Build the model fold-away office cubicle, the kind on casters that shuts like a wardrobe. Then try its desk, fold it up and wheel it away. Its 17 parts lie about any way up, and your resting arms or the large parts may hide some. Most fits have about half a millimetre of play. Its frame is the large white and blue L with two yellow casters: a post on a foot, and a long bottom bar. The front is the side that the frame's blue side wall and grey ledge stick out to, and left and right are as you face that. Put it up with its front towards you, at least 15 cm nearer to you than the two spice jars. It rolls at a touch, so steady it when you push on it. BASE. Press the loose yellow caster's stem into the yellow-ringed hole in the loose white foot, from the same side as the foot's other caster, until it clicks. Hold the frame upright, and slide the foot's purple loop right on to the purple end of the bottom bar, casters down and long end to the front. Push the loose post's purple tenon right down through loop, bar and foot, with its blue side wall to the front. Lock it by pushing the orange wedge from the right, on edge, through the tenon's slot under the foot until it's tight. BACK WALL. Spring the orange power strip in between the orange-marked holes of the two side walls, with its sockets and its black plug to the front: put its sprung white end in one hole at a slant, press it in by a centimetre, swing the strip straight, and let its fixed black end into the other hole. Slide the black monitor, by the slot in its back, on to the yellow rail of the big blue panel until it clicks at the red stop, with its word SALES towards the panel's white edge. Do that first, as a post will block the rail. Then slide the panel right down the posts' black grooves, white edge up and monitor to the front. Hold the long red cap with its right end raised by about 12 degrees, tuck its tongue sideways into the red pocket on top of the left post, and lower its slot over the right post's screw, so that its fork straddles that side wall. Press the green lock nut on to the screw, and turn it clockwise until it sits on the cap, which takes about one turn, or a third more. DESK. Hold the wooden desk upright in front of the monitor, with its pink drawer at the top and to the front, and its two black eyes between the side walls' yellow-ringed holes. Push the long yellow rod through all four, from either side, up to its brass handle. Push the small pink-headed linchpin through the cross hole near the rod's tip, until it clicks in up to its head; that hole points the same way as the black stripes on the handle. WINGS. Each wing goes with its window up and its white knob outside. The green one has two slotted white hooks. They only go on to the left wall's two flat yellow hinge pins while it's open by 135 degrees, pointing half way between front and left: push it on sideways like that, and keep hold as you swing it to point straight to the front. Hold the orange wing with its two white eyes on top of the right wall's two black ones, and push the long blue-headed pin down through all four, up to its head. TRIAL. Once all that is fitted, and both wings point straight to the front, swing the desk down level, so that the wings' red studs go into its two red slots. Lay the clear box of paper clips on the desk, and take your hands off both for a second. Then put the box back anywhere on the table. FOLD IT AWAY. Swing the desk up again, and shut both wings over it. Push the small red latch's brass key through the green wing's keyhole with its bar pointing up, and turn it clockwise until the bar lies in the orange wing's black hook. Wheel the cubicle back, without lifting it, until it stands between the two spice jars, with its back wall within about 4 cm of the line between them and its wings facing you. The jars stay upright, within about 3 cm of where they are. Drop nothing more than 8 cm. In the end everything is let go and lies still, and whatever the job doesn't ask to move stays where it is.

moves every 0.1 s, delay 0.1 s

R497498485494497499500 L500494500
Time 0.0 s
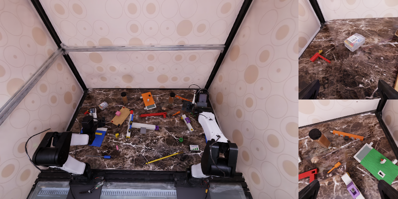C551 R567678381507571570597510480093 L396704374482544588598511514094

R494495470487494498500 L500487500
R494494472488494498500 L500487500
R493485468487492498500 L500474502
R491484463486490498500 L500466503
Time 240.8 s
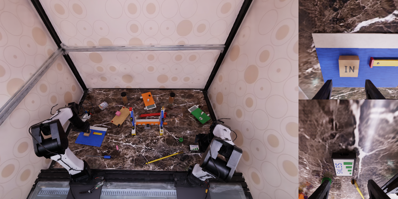C551 R572712321472596499501499400060 L381711346501600499599499487054

R498516508 L500513503
R500512508 L500510502
R500511508 L501509501
R499512506 L501510500
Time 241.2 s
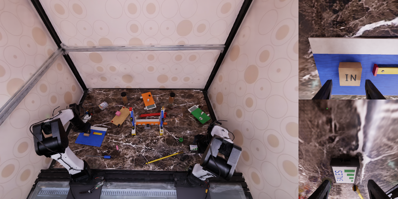C551 R572716322473596500500500400060 L380714347500600500599500487054

R498513505 L501511499
R497513505 L501512499
R499510506 L501509500
R499507506 L501506500
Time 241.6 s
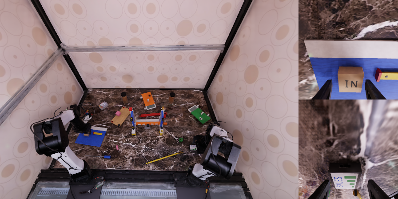C551 R571718322473596500501500400060 L380717347500600500599500487054

R500505505 L501503500
R500504504 L502502499
R499504503 L502502498
R499504503 L502502498
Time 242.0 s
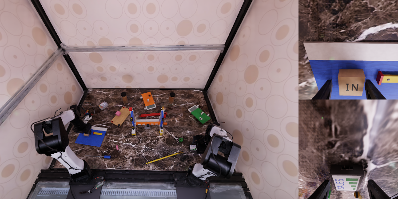C551 R571719323473596501500501400060 L380718347500600501599500487054

R499504503 L502501499
R500502502
hold
hold
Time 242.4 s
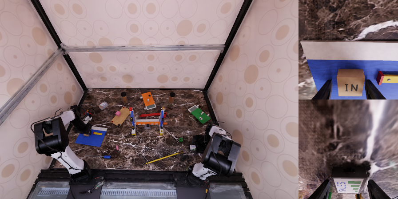C551 R571720323473596501500500400060 L380718347500600500599500487054

R500500500500501500460 L501500500500500500460
R500500500500500500460 L501500500500500500460
R500500500500500500460 L501499500500500500464
R500500500500500500460 L500499500500500500466
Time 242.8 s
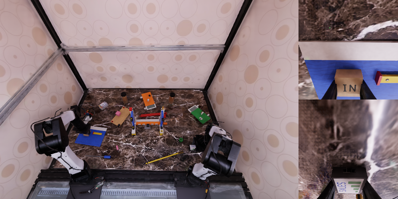C551 R571720323473596501499500400041 L381718347500600501599500487035

R500500500500500500460 L500499500500500500465
R500500500500500500460 L500499500500500500465
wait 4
R500492500 L500492500
R500485500 L500484500
R500478500 L500477500
R501471501 L499470501
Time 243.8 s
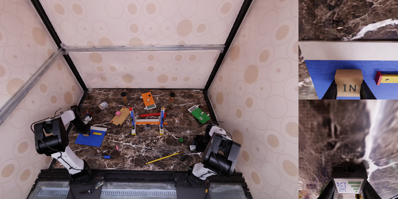C551 R571718323473596499499499400041 L381717346501600499599499487036

R501476502 L499474502
R500483500 L499480502
R499490499 L500487501
R500492500 L499490501
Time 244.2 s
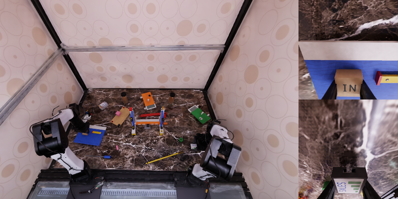C551 R571714323473596500499500400041 L381713346501600499599499487036

R501492502 L499490503
R502492503 L499490504
R502493503 L499490504
R501495502 L498492503
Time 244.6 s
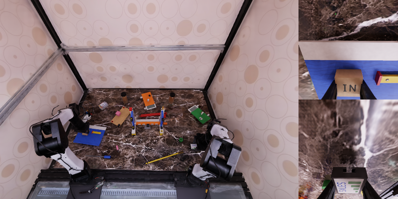C551 R571713323473596500499500400041 L381712346501600499599499487036

R500498500 L499496501
hold
hold
hold
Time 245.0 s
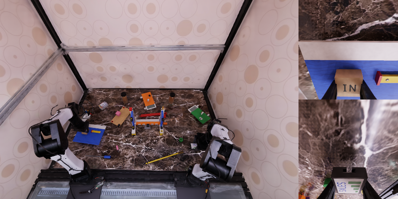C551 R571712323473596500499500400041 L381710346500600500599500487036

hold
L507488503502502504490
L514475504505505507490
L519462506508506510490
L514468505507504508490
L512470506507503509490
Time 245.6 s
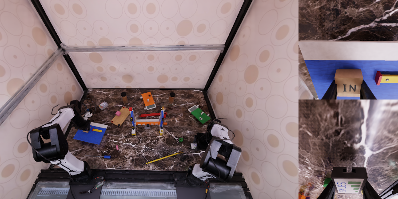C551 R571712323473596500499500400041 L387701348495599509598507480036

L512473507506504511490
L514471508507505512490
R490488509508500500490 L517466517512506513490
R480475518516500501490 L516464524516506514490
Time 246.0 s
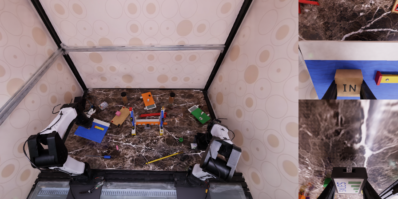C551 R570712324473596501499501400041 L392692350486598517595518473036

R474467524522501501490 L516469531518505514490
R473467525523502502490 L515474536519505514490
R478478520517503503490 L509480535517502511490
R478480520515503504490 L511479540520502510490
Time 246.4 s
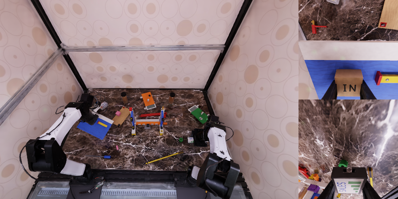C551 R562699331474594524502525403041 L399686356478593530589532466036

R477480520516503504490 L514477544522502510490
R480481519515502503490 L514479542521502509490
R481478521517502503490 L517477544523502508490
R481477524518502503490 L519476545524501507490
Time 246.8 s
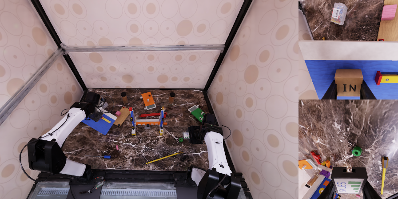C551 R555692335473588538500540408041 L405681364474586544584543466036

R482479523517502502490 L519477543523501506490
R481476524519502502490 L523476542524501505490
R481475526520503502490 L525475542525500505490
R484476526519503501490 L526475539524500504490
